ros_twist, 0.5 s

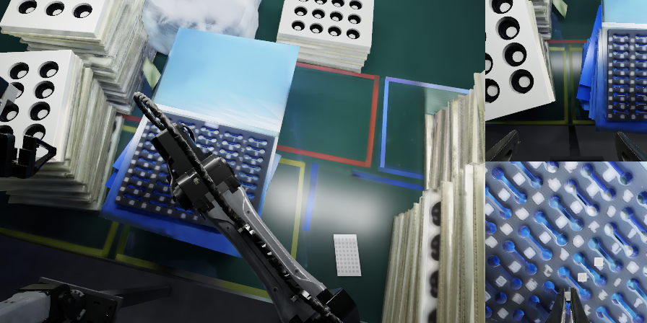R 333 87 302, 30 29 -91, 71 -70 1, 7. L 275 354 455, 47 -2 -88, -1 -100 2, 93. Camera 152 -64 943, 35 8 -93, 22 -97 0

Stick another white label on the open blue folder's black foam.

right_twist: {linear: {x: 0.000, y: -0.001, z: -0.014}, angular: {x: 0.00, y: 0.00, z: 0.01}}
right_gripper: {position: 0.002}
left_twist: {linear: {x: 0.000, y: 0.000, z: 0.000}, angular: {x: 0.00, y: 0.00, z: 0.00}}
left_gripper: {position: 0.093}
